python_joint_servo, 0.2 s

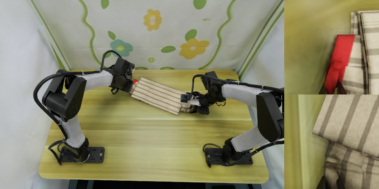R joints 16 88 42 -37 -25 -67, 220 -191 22, -1 44 -90, 100 -7 -4, 12. L joints -27 105 60 -20 0 -1, 364 142 27, 39 -20 -90, -45 -89 1, 12. Camera -165 33 837, 51 3 -86, 2 -100 -2
right.servo_j([0.287, 1.531, 0.729, -0.646, -0.431, -1.175])
right.gripper.move(0.012)
left.servo_j([-0.478, 1.827, 1.052, -0.350, 0.006, -0.017])
left.gripper.move(0.012)

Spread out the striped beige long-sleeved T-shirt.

right.servo_j([0.286, 1.503, 0.804, -0.724, -0.450, -1.210])
right.gripper.move(0.000)
left.servo_j([-0.476, 1.648, 1.022, -0.455, -0.032, -0.079])
left.gripper.move(0.000)
